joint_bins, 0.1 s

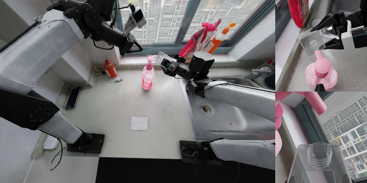R joints 17 93 48 30 -20 -56, 438 -117 154, 77 59 -24, 53 -39 75, 62. L joints -23 108 112 -53 40 35, 394 25 262, 22 -79 -58, -96 -28 1, 0. Camera 52 5 519, 44 6 -89, 7 -100 -3

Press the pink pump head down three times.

128 128 128 128 128 128 139 128 128 128 128 128 128 0
